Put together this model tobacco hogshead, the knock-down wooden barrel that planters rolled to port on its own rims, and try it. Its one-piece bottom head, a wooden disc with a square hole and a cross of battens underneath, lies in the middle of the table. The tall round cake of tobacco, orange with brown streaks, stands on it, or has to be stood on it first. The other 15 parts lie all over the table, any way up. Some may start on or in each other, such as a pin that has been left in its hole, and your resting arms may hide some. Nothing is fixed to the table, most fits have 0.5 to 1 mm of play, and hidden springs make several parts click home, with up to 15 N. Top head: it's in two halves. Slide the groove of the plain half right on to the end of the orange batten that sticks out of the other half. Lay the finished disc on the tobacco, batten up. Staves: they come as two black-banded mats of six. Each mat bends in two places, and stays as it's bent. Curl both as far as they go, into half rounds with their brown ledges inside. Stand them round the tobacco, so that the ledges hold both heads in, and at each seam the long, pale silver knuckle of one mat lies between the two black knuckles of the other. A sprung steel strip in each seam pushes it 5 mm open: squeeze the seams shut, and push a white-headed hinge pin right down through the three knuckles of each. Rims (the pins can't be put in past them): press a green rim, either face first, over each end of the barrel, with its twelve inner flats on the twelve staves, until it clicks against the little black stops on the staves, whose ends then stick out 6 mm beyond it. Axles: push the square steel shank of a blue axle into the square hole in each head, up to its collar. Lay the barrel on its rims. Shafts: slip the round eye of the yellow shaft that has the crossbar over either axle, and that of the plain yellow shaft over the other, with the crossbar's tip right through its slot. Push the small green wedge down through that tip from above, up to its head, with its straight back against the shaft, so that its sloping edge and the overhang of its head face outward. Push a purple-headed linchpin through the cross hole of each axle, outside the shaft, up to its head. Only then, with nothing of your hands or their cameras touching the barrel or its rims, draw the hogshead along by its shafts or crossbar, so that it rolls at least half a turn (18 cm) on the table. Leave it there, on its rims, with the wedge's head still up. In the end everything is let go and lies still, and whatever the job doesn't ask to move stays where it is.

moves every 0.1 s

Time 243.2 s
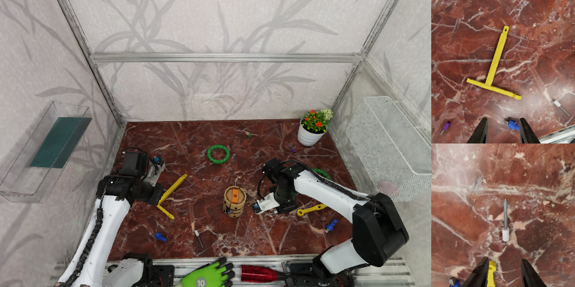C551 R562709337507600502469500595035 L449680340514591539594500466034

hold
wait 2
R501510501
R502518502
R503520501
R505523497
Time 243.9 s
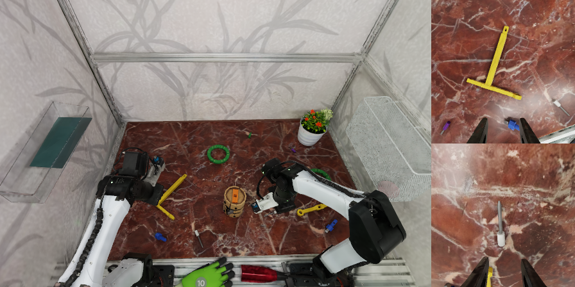C551 R562712338506600503470499595035 L449680340514591539594500466034

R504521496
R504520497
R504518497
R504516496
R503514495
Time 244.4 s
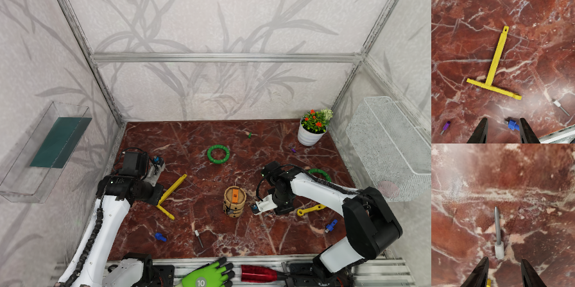C551 R563718339506600504471498596035 L449680340514591539594500466034

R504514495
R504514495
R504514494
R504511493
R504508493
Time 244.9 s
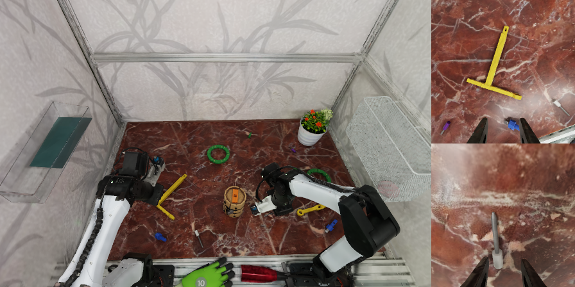C551 R563720339506600504471498596035 L449680340514591539594500466034

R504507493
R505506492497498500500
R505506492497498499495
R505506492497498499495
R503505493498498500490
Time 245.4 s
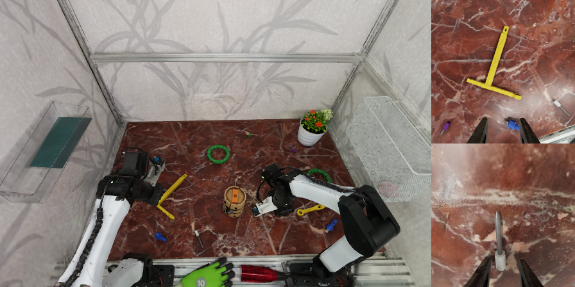C551 R564721338506600503470499595029 L449680340514591539594500466034

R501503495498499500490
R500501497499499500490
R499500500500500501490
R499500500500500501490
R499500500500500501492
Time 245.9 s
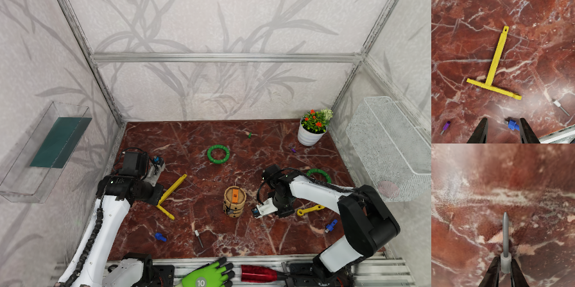C551 R564722338507600502469500595011 L449680340514591539594500466034

R499500499500500501495
R499500500500501501495
R499500499500501501495
R499500499500500501495
R499500500500500500505
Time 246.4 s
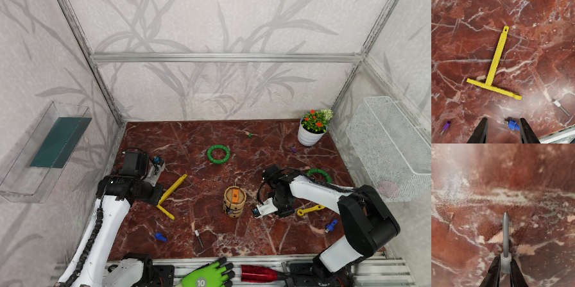C551 R564722338506600502469500595010 L449680340514591539594500466034

hold
hold
hold
R499500500500500500519 L515502502498501501540
R499500500500500500519 L529503505496503501540
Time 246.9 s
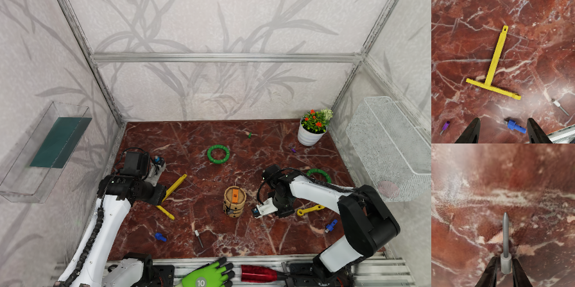C551 R564722338506600502469500595022 L452681340514592537593500464062

R499494500499500502512 L540503508495503502540
R500488500499500504500 L540501511495500503520
R500483500498500505500 L538499512496497503512
R501479501498500509500 L537500512496496503500
R500477503497499512500 L536501511495496503500
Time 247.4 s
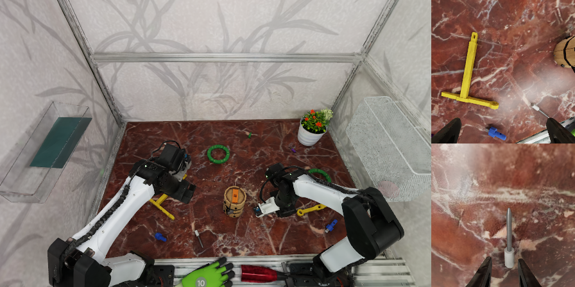C551 R564720337500600499471501596028 L470683344514595527590499457092

R499478503497499514500 L536501510495496503500
R499478503497498515500 L536501510494497504500
R499479502496497516500 L537502508494498504500
R500479503496497516500 L536503508494498504500
R501480504497496517500 L536504506493499505500
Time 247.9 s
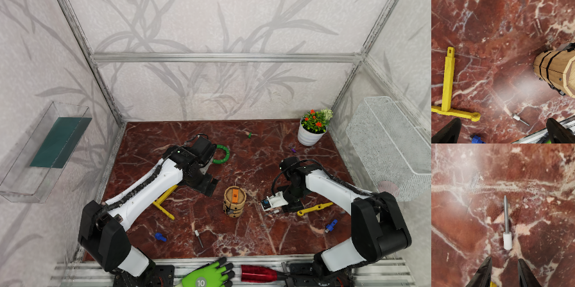C551 R566715338482598494473501596028 L488684349512597520589498455092

R502481503497496517500 L535504505493499505500
R503482502497496517500 L535503505493499505500
R502485503497496516507 L534504503492499506500
R501489502496496516507 L535505503492500506500
R500494502495496515500 L533506502491500506500
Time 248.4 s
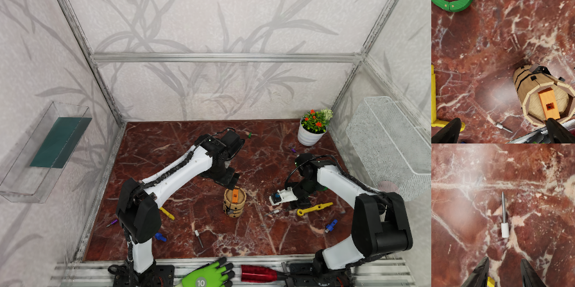C551 R569711339465593490473500596034 L506685354509599513588498453092

R498495500496496511500 L533508499490501507500
R497494500498496507500 L532509497490501507500
R496492500500497505500 L528510495490501507500
R497493501500498503500 L517509492491500506500
R498493501 L506514488491500506500
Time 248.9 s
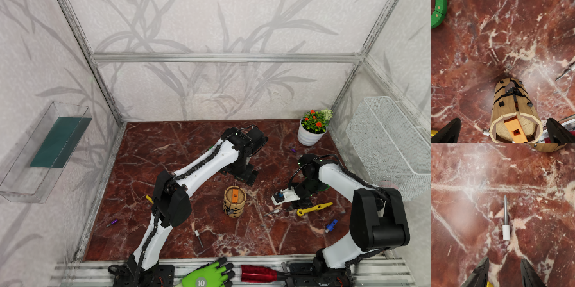C551 R569712339459590487470500595034 L521688357506600506587498451092

R498493501 L499517486492499506500
R499494501 L499518486493500505500
R499497500 L501519487494500505500
R500499499 L500520488494500505500
L500521489494500505500
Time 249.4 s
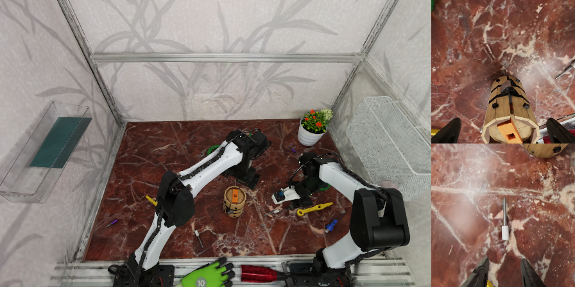C551 R569710339458590487470500595034 L523691354503600503587499450092

L499521491494500504500
L499520491495500504500
L500519491495500504500
L500517492495500504500
L499515492496500503500
